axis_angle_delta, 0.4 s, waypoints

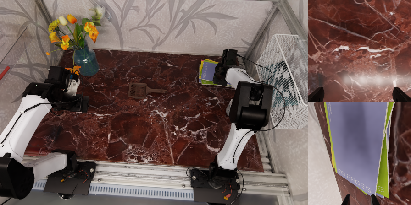R 509 -355 97, 62 -11 -78, -77 14 -63, 26. L 233 297 162, 37 -1 -93, 0 -100 1, 89. Camera -162 -43 860, 53 2 -85, 6 -100 2

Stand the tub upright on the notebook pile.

right position: -1.5 0.7 2.2; rotation: -0.73 0.17 0.66 5.4; gripper: 3.2
left position: 0.0 0.0 0.0; gripper: 9.0
